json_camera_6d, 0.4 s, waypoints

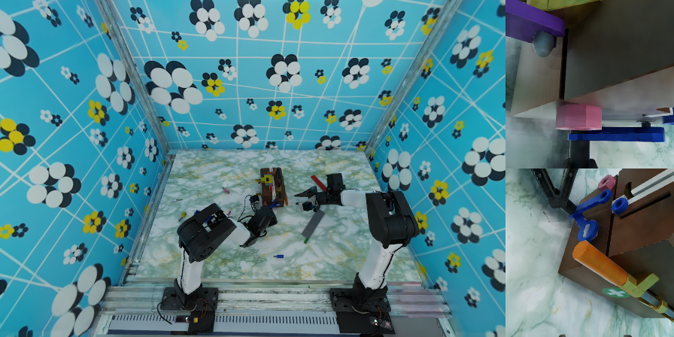R 208 144 953, -84 13 53, -22 -97 -10, 34. L 82 205 954, 42 -19 89, 78 -42 -46, 11. Camera 883, -1 -64 -77
{"right": {"position": [0.208, 0.144, 0.953], "rotation": [-0.503, 0.204, -0.840, -0.218, -0.970, -0.105], "gripper": 0.034}, "left": {"position": [0.082, 0.205, 0.954], "rotation": [-0.462, -0.887, 0.028, 0.783, -0.422, -0.457], "gripper": 0.011}}

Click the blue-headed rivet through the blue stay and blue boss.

{"right": {"position": [0.208, 0.144, 0.953], "rotation": [-0.503, 0.204, -0.840, -0.219, -0.970, -0.104], "gripper": 0.035}, "left": {"position": [0.078, 0.194, 0.957], "rotation": [-0.489, -0.872, 0.007, 0.775, -0.439, -0.455], "gripper": 0.000}}
